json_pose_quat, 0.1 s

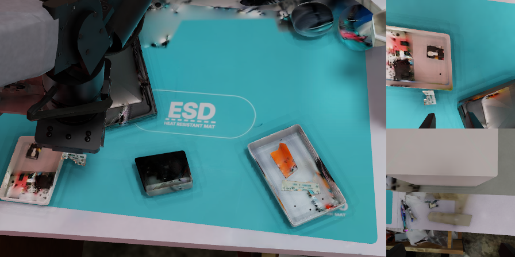R 276 -355 316, 46 2 -89, 0 -100 -2, 92. L 335 221 48, 12 26 -96, 99 -3 11, 31. Camera -2 -6 703, 45 12 -88, 6 -99 -11
{"right": {"position": [0.276, -0.355, 0.316], "rotation": [0.011, -0.971, 0.003, -0.238], "gripper": 0.092}, "left": {"position": [0.335, 0.221, 0.048], "rotation": [0.052, -0.706, -0.694, -0.135], "gripper": 0.031}}

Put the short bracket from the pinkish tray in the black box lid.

{"left": {"position": [0.335, 0.221, 0.043], "rotation": [0.058, -0.707, -0.693, -0.132], "gripper": 0.032}}
